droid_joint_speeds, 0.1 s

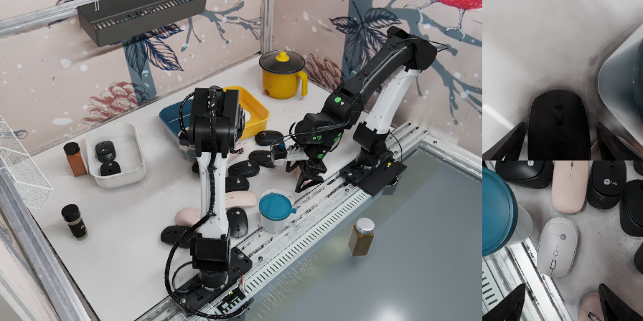R joints 82 70 38 -32 10 18, 64 -37 76, 22 41 -89, 88 -47 0, 79. L joints -47 113 70 -37 -29 -85, 318 83 23, 45 22 -87, 63 -77 13, 76. Camera -421 578 859, 55 -48 -68, -66 -75 -1

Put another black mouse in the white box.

[0.00, 0.00, 0.00, 0.00, 0.00, 0.00, 0.15, -0.01, 0.00, 0.01, 0.00, -0.01, 0.00, 0.54]
